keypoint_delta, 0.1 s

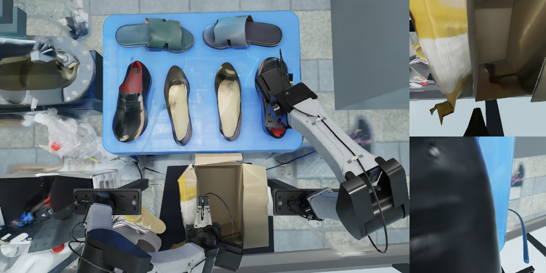R 230 813 96, 29 96 -1, 96 -29 -6, 8. L -20 902 -251, -4 100 -1, 100 4 0, 0. Camera 858, -1 100 5, 100 1 0

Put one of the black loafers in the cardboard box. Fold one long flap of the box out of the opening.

R499497501505498502489503503 L499492506507500504506501504
